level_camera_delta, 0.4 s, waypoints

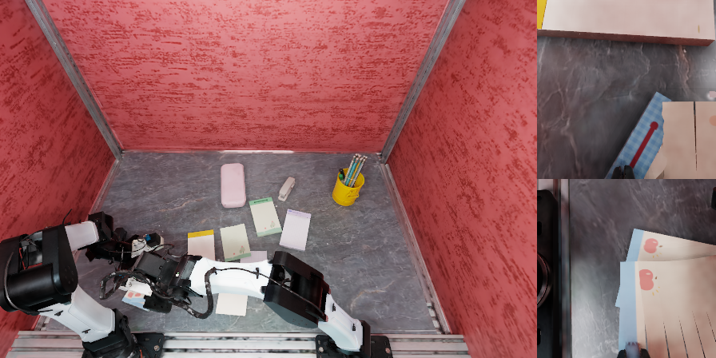R -301 791 232, -58 82 2, 7 3 100, 8. L -351 856 365, 59 79 14, 23 0 -97, 0. Camera 884, 1 77 63, 100 -2 0

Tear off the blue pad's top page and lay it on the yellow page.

R550465518502472510492 L497514497499502505500
